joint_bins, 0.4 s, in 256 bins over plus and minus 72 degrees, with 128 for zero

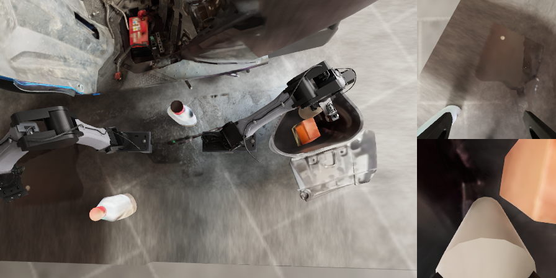R joints -61 150 94 -34 8 90, 188 -597 169, -13 -5 -99, -47 88 1, 52. L joints 115 89 65 -37 0 -2, -169 555 453, -22 43 -88, 89 46 0, 84. Camera -122 -204 1362, 13 7 -99, 1 -100 -7

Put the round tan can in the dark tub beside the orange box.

128 128 128 128 128 128 28 128 128 128 128 128 128 236
